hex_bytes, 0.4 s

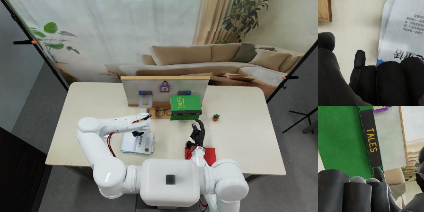R 192 1104 542, -36 -61 70, -40 -58 -71, 65, tips -27 -112 202, -23 -191 198, -20 -127 109, -5 -129 101, 11 -124 92. L -135 1209 583, 33 64 69, -50 74 -45, 37, tips -29 113 191, -29 158 187, -34 122 110, -15 126 104, -3 128 97. Camera 1277, -2 85 52, 100 2 0

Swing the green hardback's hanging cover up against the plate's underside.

88B7E78189B071DB0849B8008008008008008008008008008008008008008008008037FF8038017FF80993A800800800800800800800800800800800800800800800
